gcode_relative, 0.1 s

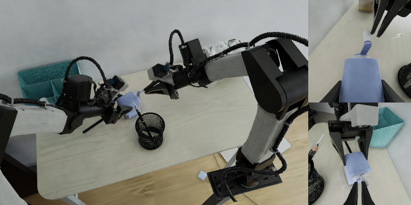R 318 -84 108, 8 92 -38, 98 -1 18, 7. L 314 0 69, 30 -79 -54, -93 -36 1, 57. Camera -122 2 740, 52 -13 -84, -23 -97 0

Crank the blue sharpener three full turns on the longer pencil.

T1 G91 G1 X0.4 Y-0.5 Z0.1 A0.0 B0.0 C0.0 S5.8
T2 G91 G1 X0.0 Y0.0 Z0.0 A0.0 B0.0 C0.0 S45.3
